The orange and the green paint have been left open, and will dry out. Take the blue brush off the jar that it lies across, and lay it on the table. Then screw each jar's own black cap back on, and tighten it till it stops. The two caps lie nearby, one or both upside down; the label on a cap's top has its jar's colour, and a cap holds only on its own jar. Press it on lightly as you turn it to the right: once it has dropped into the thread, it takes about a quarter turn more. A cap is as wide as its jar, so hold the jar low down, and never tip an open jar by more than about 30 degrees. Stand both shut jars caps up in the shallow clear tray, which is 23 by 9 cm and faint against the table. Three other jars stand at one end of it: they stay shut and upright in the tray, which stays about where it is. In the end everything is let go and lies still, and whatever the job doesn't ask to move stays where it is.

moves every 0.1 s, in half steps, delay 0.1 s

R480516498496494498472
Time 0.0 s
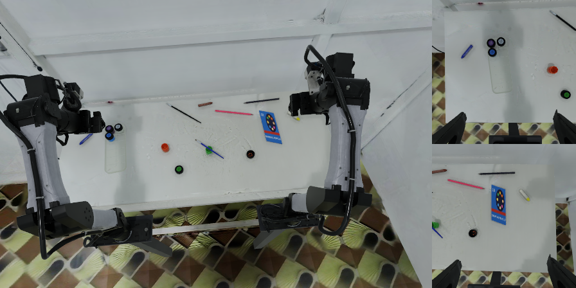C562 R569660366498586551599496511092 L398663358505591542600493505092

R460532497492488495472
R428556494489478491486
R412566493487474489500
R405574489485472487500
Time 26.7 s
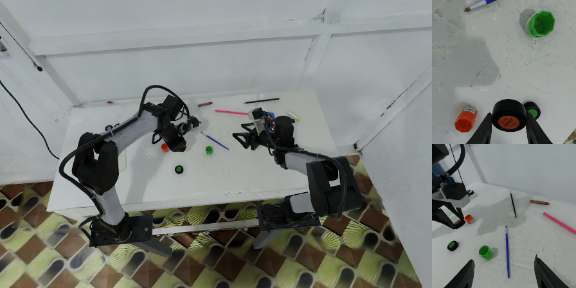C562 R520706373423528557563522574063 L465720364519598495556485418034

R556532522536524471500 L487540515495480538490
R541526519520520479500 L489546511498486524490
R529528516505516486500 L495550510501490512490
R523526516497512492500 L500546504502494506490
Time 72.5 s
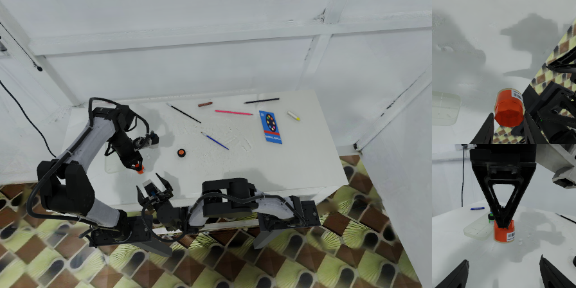C562 R434717327447500585584496553075 L428709338514595473555470422030

hold
R495500508
R491500513
R480500521
R476502530
R473502542
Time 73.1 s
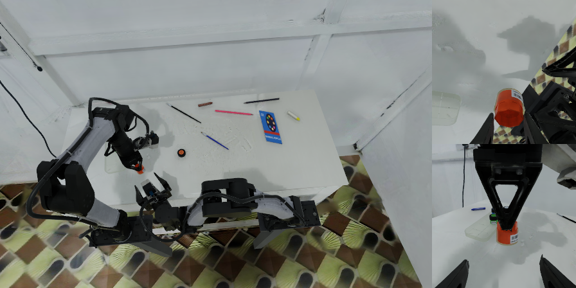C562 R432716327446500584584496554075 L428709338514595473555470422030

R473502544
R475500536
R480500529
R484502521
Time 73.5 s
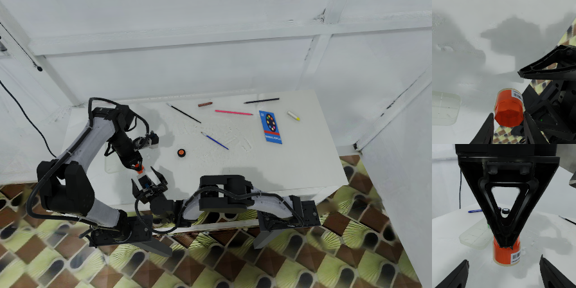C562 R428717334447500585585496553075 L428709338514595473555470422030

R489502517
R493502512
R495502508
R498502506
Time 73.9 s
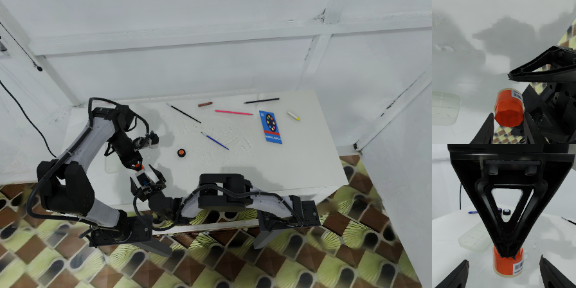C562 R426717335446500584584496554075 L428709338514595473555470422030

R498502506
R500502506
R500500506
hold
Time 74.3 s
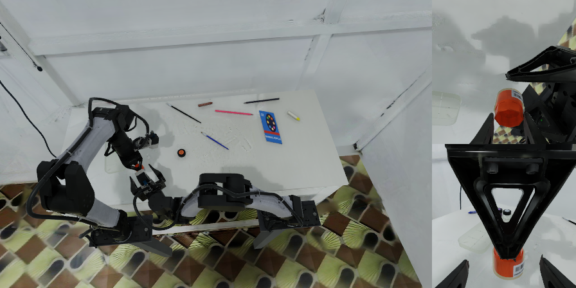C562 R426717336446500584584496554075 L428709338514595473555470422030

hold
hold
R500500498500500500460
R500500500500500500460
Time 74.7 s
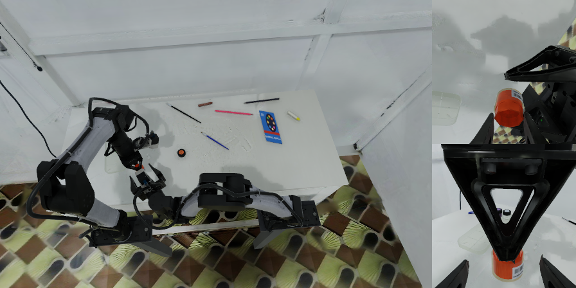C562 R426717336446500584584496554055 L428709338514595473555470422030

R500500500500500500460
R498500498500500500463
R498500496500498500466
R498500496500498500466
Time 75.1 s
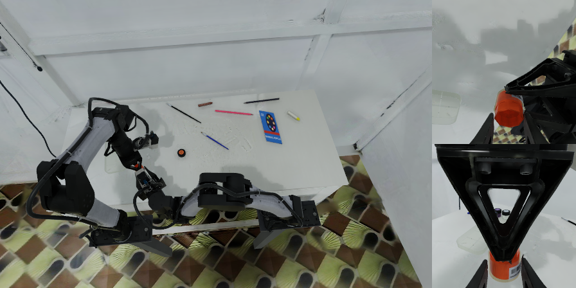C562 R426717337447500585584496553034 L428709338513595473556470422030

R498500496500498500466
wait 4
L502500502500500500535
L502498502500500500535
L498492506502500500520
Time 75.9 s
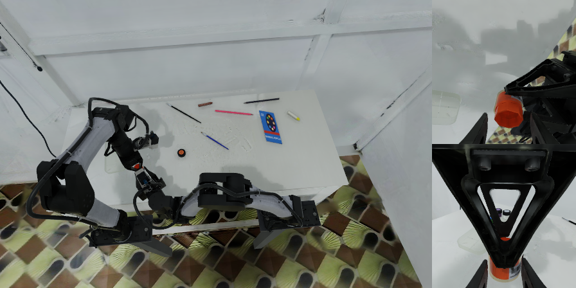C562 R426717336446500584584496554034 L428709338514595473555470422053

R504500502 L493488510
R504502504 L492470523502496502500
R504500502 L491456537502492502500
R504500502 L506470553504472506500
